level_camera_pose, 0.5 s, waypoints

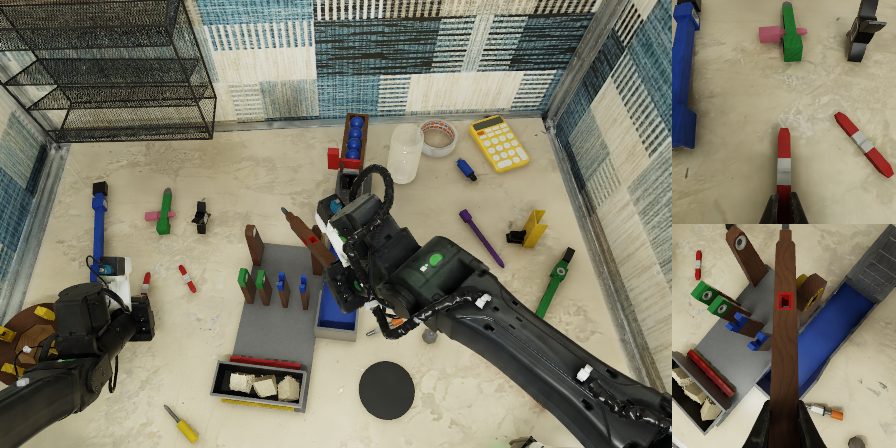R 4 641 272, -36 85 37, 83 12 55, 18. L -365 798 288, -1 70 71, 100 1 1, 9. Camera 827, -1 87 49, 100 1 0
R501660318464585537583512555018 L409700322499570571600501501009

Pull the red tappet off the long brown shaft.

R501660318464585537583512555000 L408702321498570571600499504000
